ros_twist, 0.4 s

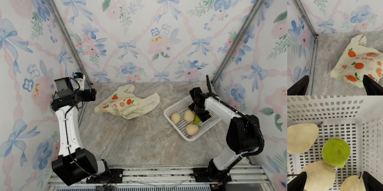R 342 -296 101, 18 -29 -94, -87 -49 -2, 91. L 378 408 309, 80 -1 -60, -4 -100 -2, 91. Camera -114 80 865, 64 0 -77, -1 -100 -1

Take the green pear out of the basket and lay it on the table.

right_twist: {linear: {x: 0.000, y: 0.000, z: -0.001}, angular: {x: 0.01, y: 0.00, z: 0.00}}
right_gripper: {position: 0.091}
left_twist: {linear: {x: 0.000, y: 0.000, z: 0.000}, angular: {x: 0.00, y: 0.00, z: 0.00}}
left_gripper: {position: 0.091}
